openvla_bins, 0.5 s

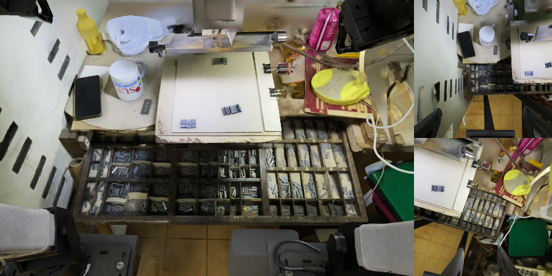R 228 -149 455, -2 14 99, 95 -32 7, 36. L -274 -173 409, 3 9 100, 100 2 -4, 92. Camera 556, -2 -55 -83

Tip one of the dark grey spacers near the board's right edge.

92 138 170 118 108 58 96 128 128 128 128 128 128 255
